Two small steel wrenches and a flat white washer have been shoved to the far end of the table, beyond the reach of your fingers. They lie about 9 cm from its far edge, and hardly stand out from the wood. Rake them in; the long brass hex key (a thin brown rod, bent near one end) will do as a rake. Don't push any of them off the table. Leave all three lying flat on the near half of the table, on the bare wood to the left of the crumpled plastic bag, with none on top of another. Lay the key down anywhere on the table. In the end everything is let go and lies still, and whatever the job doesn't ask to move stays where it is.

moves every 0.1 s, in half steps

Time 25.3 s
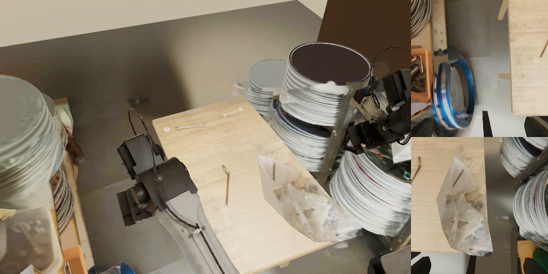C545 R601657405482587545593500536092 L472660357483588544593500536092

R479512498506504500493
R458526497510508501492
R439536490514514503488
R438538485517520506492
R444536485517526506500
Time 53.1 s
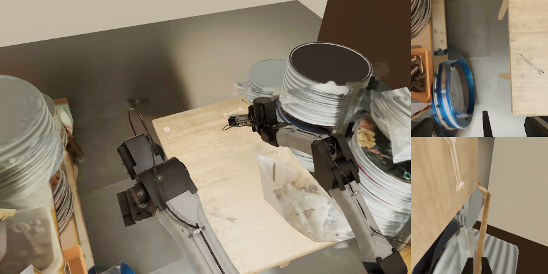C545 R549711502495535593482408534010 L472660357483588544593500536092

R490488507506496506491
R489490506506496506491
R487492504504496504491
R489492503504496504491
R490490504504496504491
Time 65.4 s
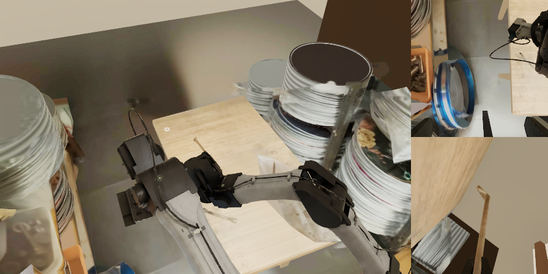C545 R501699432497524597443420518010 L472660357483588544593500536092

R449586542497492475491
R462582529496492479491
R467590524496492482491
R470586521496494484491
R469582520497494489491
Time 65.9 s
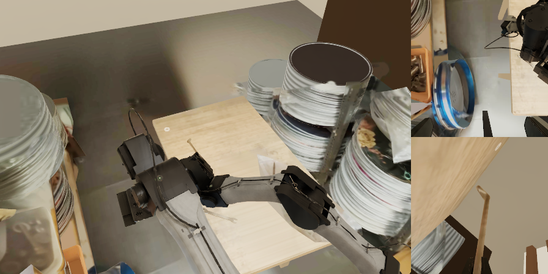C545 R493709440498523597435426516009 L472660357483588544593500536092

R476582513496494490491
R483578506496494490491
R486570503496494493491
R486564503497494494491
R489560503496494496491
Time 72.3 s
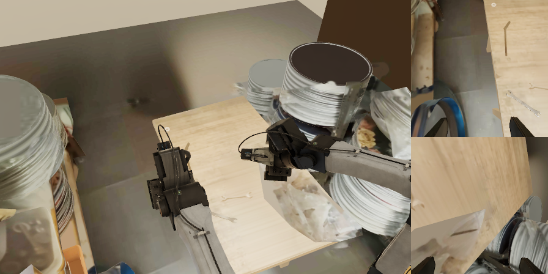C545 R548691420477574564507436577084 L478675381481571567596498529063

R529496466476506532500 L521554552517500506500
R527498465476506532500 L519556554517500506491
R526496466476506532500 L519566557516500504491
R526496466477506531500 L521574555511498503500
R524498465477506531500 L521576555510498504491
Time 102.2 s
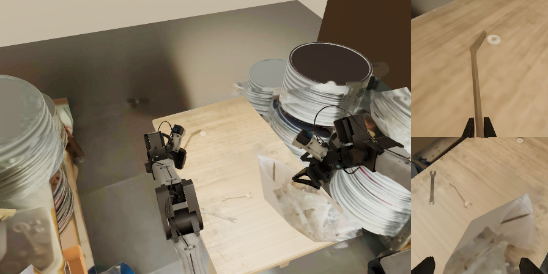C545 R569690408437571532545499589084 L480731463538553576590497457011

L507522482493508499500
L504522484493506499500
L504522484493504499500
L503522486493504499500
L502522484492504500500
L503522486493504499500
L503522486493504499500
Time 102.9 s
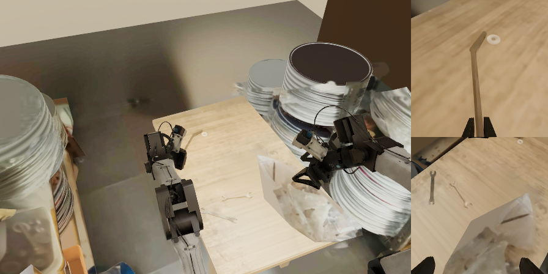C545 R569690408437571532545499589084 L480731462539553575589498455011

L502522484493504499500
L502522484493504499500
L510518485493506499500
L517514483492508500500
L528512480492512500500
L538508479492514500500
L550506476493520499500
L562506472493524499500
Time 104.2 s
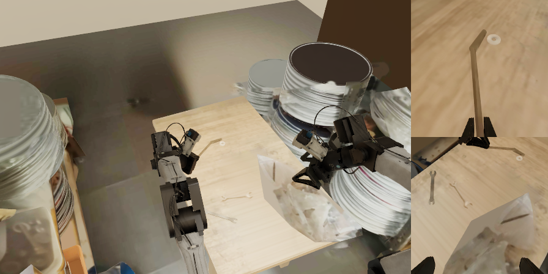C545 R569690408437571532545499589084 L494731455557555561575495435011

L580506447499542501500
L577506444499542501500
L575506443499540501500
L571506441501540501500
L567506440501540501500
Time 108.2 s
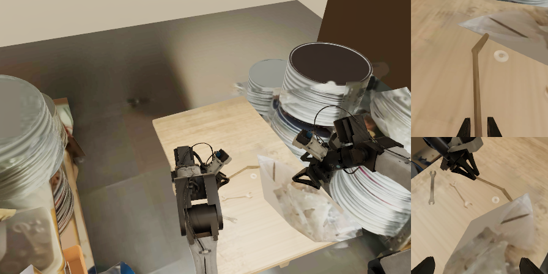C545 R569690408437571532545499589084 L520731431574552542553492416019

L484496501499494510514
L483498506500492511508
L482500504498492513500
L482500504498492513500
L482500504498492513500
L476476498498490513500
L468454493498488513500
L459426487500486514500
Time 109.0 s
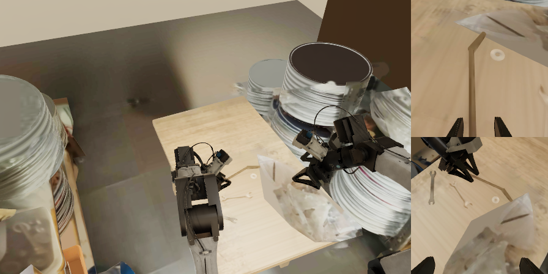C545 R569690408437571532545499589084 L520730428574555540554489416032

L453400484501484513500
L455390491508486511500
R490510510496506496500 L442376490515484510512
R480522520490512490500 L435370480520482509512
R477526528487518487500 L435374474518482507506
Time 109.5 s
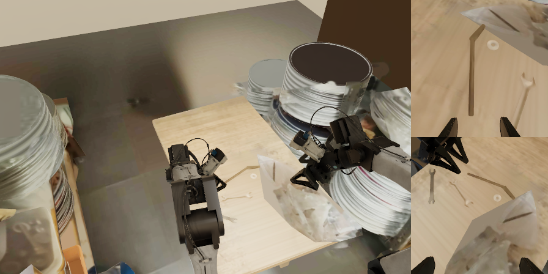C545 R568691408439573531546501589084 L514724422567561542561487421044

R474528542487524484490 L432380468517480509513
R471522551489528483490 L431388464517480509513
R471522554489528483494 L434394461515480510506
R471524554487530482490 L430396460515478510512
R473526552487530482490 L430396457515478510512
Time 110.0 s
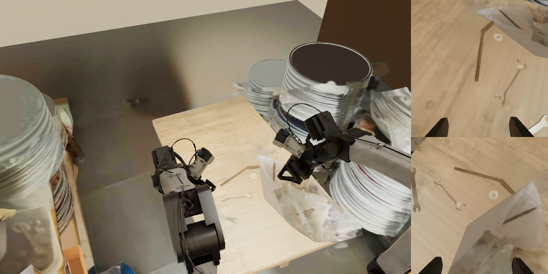C545 R560699415452583529558505582068 L502713412558564551572490431065

R473526549487530482495 L432400457515478510506
R473530549489530480490 L431400456515478510513
R471530551487532479490 L432400451514478511513
R471528548489530480495 L437404456514480511506
R467536555487532479490 L440406459515480513512
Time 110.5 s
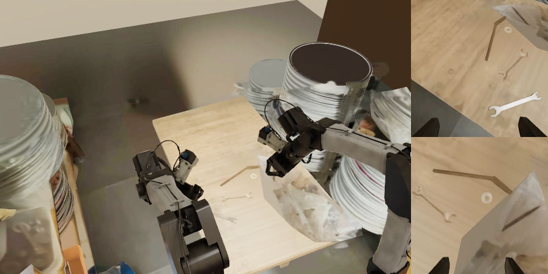C545 R554706422467591525568505573056 L491705403549566557580492441080

R463542559487532479491 L442410459515482513512
R468536551492528483500 L456422467514486511506
R476538541493524484500 L470432481515492510500
R480532537496520487500 L484442493514498509500
R477532537499518490500 L490448493514498506500
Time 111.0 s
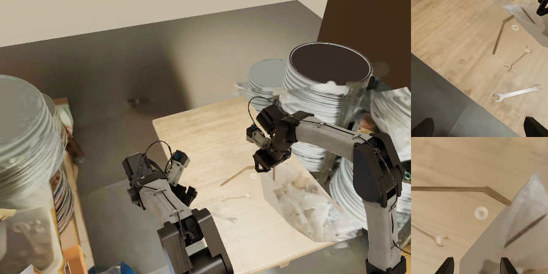C545 R548714430480596520579504561047 L485700398542567561585494447091

R481534530497516489500 L489448497514498506500
R487526521497512491500 L489446497516498507500
R487522521500510492500 L487444498516498507500
R490518518501508493500 L487444498516500507500
R490518518501506493500 L487444498516500507500
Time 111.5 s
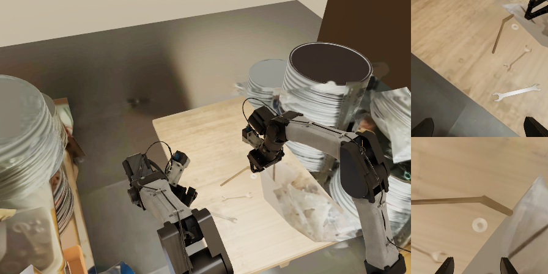C545 R545718432485597518582503557047 L485701398542568560585494447091

R490522515500506494500 L487444498516498507500
R490522515500506494500 L487444498516500507500
R490522515500506494500 L489444500516500507500
R493518513500504494500 L489444500516500507500
R494512511500504494500 L489442500517500509500
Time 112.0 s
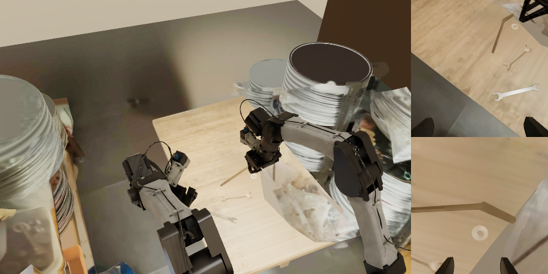C545 R544721434486598516583502555047 L485701398543568560585493447091

R496508510501504496500 L489442500517500509500
R496506510504502496500 L489444500517500509500
R497508508 L489442500517500509500
R497508508 L489444500516500507500
R496508507 L489444500516500507500
R496508507 L489444500517500509500
R497508508 L489442500517500509500
R497508508 L489444500516500507500
R497508508 L489444500516500507500
R497508508 L489444500517500509500
R497508508 L489442500517500509500
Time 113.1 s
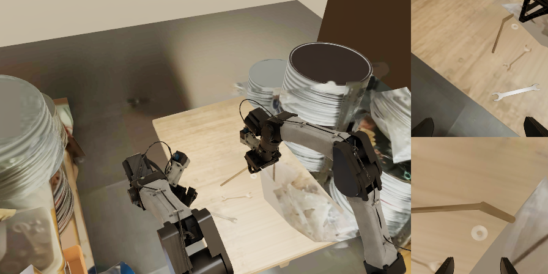C545 R544721434487598517584501555047 L485701398543568560585493447091

R496508507 L489444500516500507500
R496506507 L489444500516500507500
R497500506 L489444500517500509500
R497496506 L489442500517500509500
R497496506 L489444500516500507500
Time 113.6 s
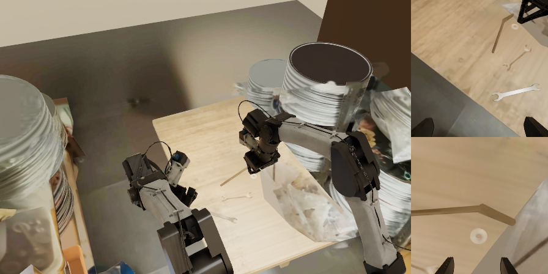C545 R544723434489598517584500555047 L485701398543568560585493447091

R499498504 L489444500516500507500
R499498504 L489442500517500509500
R499498504 L489442500517500509500
R499498504 L489442500517500509500
R499498504 L489444500517500509500
R497498503 L489444500516500507500
R499498504 L489448500516500507500
R499498504 L492452500514500506500
R499498504 L492452500514500506500
R497498503 L493452501514500506500
R497498503 L493452501514500506500
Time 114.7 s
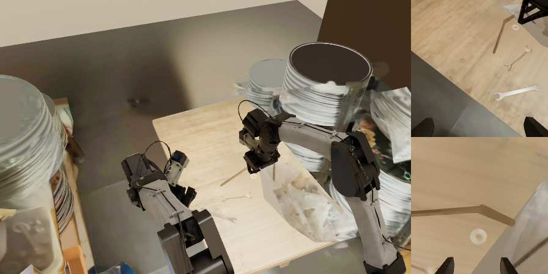C545 R544722434489598518584500555047 L484700398542567561585495448091

L493452501514500506500
L493452501514500506500
L493452501514500506500
L496458501513500504500
L497472503508502503500
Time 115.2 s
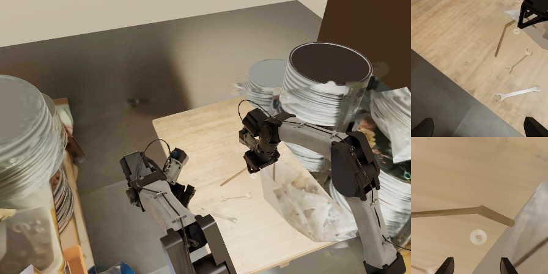C545 R544722435489598518584500554047 L483696397540566564586498448091

L499486504
L500490506
L500490506
R500518500 L500490506
R501538501 L500492506
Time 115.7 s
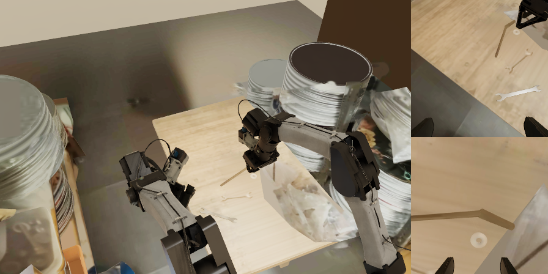C545 R543722436487597520584500554047 L483695397540566564585499448091

R506538494 L500490506
R514552483492500494500 L500492506
R516556482490500493500 L500492506
R516554482492500494500 L500492506
R516550479492500494500 L499492504
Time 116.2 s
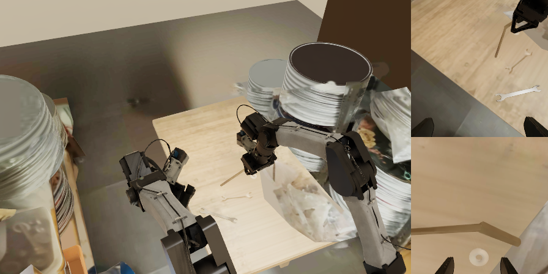C545 R542727437486597521584500554047 L483695397540566564585499448091

R516544479492500494500 L499492504
R516540482492500494500 L500492506
R516540482493500496500 L500492506
R516540482493500496500 L499492504
R517540480492500494500 L499492504
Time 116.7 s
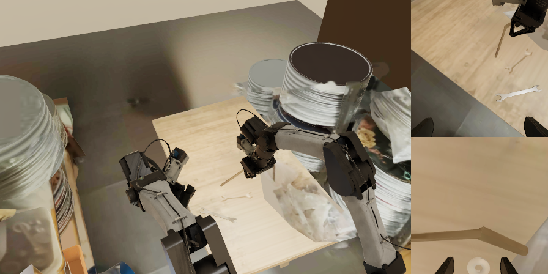C545 R542732437486597521584500554047 L483695397540565564585499448091

R516536482492500494500 L500492506
R514532480492500494500 L500492506
R516532482492500494500 L500492506
R516532482492500494495 L500492506
R516532482492500494495 L499492504
R517532480492500494495 L499492504
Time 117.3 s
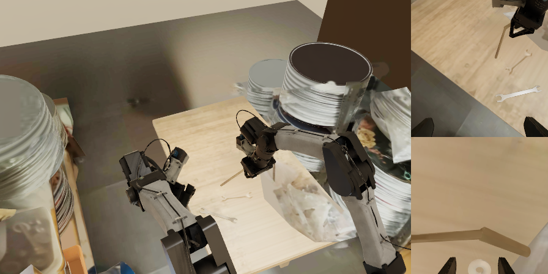C545 R542732437486597521584500555043 L483694397540565565585500448091

R517532480492502494495 L499496504
R517532480492502494495 L500498503
R519532479492500494495 L499498501
R519532479490500493495
R520532478490500493495
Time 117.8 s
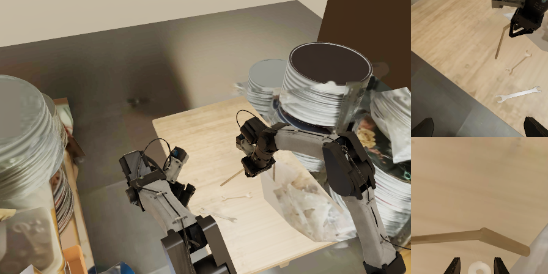C545 R541732438485596522584500554034 L483694398540565565585500448091

R520532478490500493495
R520532478490500493495
R520532478490500493495
R520532478490500493495
R519532479490500493495
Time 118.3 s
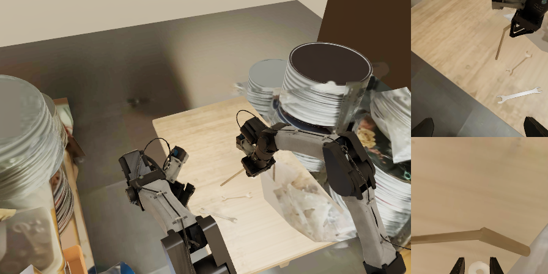C545 R541732438485596522584500554025 L483693398540564565585500447091

R520532478490500493495
R519532479490500493495
R519532479490500493495
R519532479490500493495
R519530479490500493495
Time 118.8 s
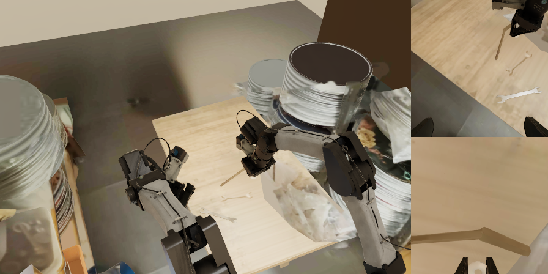C545 R541732437485596522584501554019 L483693398540564565585500447091

R519532479490500493495
R519532479490500493495
R519532479490500493508
R519532479490500493500
R519532479490500493500
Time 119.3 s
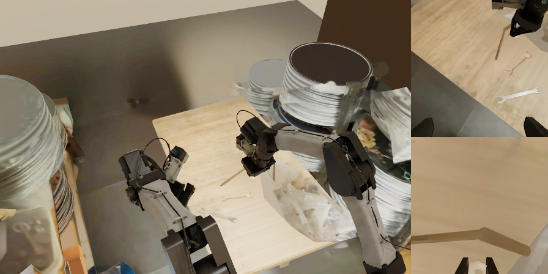C545 R541732437485596522584501554019 L483693398540564565585500447091

R519530479490500493500
R519532479490500493500
R519532479490500493500
R519530479490500493500
R519532479490500493500
R504524476490500493500
R492518472490500493500
R472516463490500493500
R458516457492500494500
R459516461493498499500
R461516463492498500500
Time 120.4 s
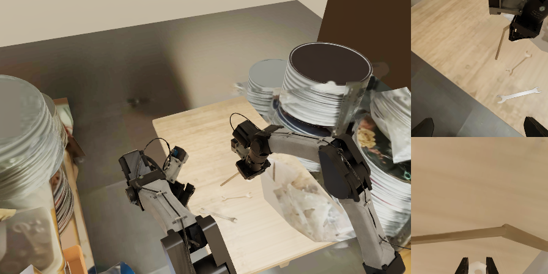C545 R537732434489597522584497554019 L483694398540565565585500447091

R466518466492500500500
R466518469492500500500
R466518466490498501500
R471518470490498501500
R473518470490498501500
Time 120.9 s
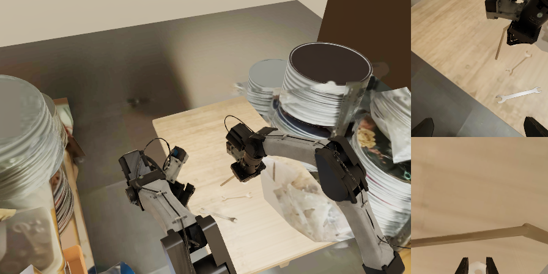C545 R533732431490597523585496553019 L483694398540565565585500447091

R473518470490498501500
R472518469490496501500
R472518469490496501500
R476518473490496501500
R482518476490496501500
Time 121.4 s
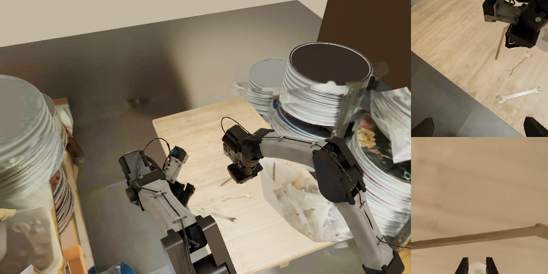C545 R531732430490597523585496553019 L483694398540565565585500447091

R485518476490496501500
R486518477490496501500
R486518477490496501500
R486518477490496501500
R486518477490496501500
R486518477490496501500
R486518477490496501515
R486518477490496501515
R486518477490496501508
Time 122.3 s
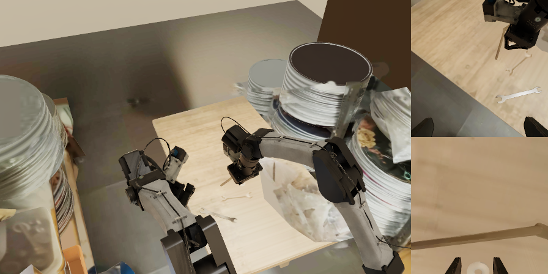C545 R531732430491597523585496552033 L483694398540565565585500447091

R486518477489496503500
R486520477489496503500
R486518477489496503500
R486498477491494503500
R486476477491494503500
R485446479493492504500
R482416487496492507500
R487388498504488513515
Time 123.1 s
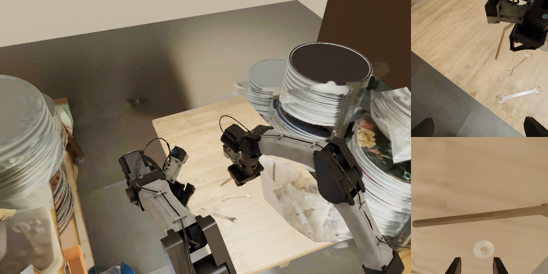C545 R532729425494599516584496554033 L483694398540565565585500447091

R496374499511484517515
R517366486515474519522
R530350479518468521516
R537364475517468520523
R538386479515470519515
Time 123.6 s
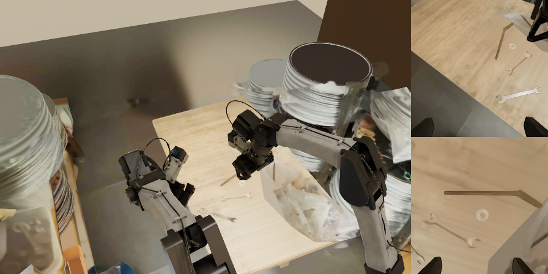C545 R536709422485597520576498565074 L483694398540565565585500447091

R527428485511478511507
R513454490506484509500
R503468494504490507500
R503470497504494507500
R503470497504496507500
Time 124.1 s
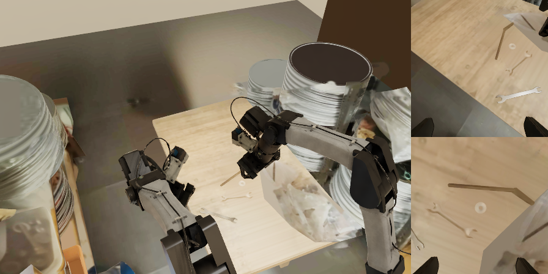C545 R538706420482596521572498569077 L483694398540565565585500447091

R503468497504496507500
R503468497504496507500
R503468497504496507500
R503468497504496507500
R503468497504496507500
R503468497504496507500
R503468500504496507500
R501472501504498507500
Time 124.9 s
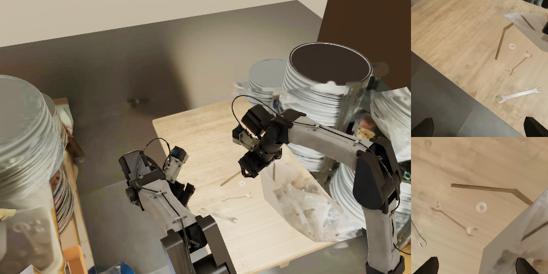C545 R538704420480596522571499570077 L483694398540565565585500447091

R501486501
R500494500
hold
hold
hold
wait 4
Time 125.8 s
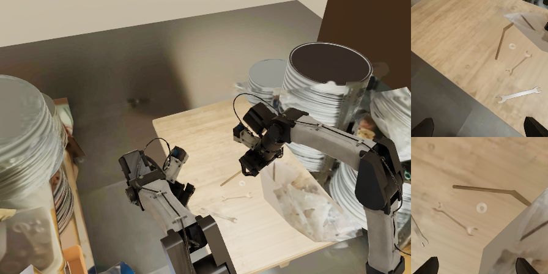C545 R538702420478595522571499571077 L483694398540565565585500447091

hold
hold
hold
hold
hold
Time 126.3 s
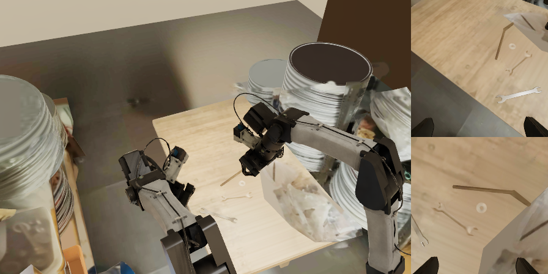C545 R538702420478595523571499570077 L483694398540565565585500447091

hold
hold
hold
hold
hold
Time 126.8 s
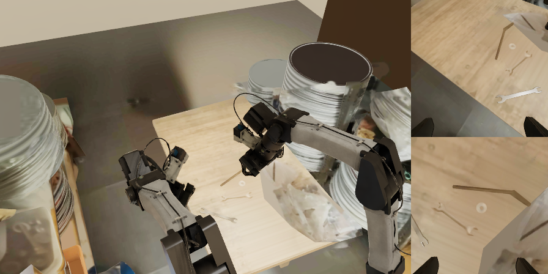C545 R538702420478595523571499570077 L483694398540565565585500447091

hold
hold
hold
hold
hold
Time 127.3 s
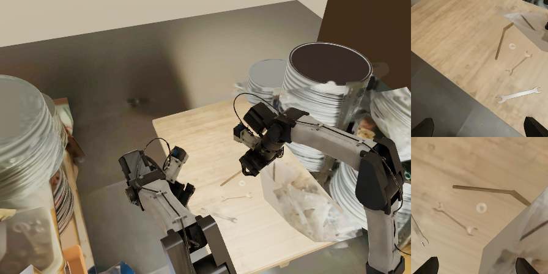C545 R538702420478595523571499570077 L483694398540565565585500447091

done
